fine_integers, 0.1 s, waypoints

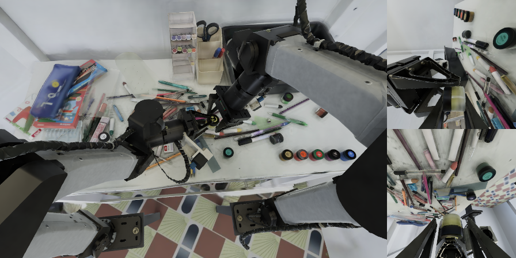R 257 -95 118, -14 43 -89, -96 -27 2, 55. L 256 -81 117, 27 -94 -22, -7 21 -97, 30. Camera 47 -2 564, 39 -7 -92, -10 -99 3
25742,-9524,11791,-22476,17124,5494,5516,25626,-8110,11676,-3315,23108,-18458,2960

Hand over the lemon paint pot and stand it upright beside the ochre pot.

25856,-9595,12225,-22440,16998,5344,5614,25589,-8040,11531,-3399,23047,-18432,2318
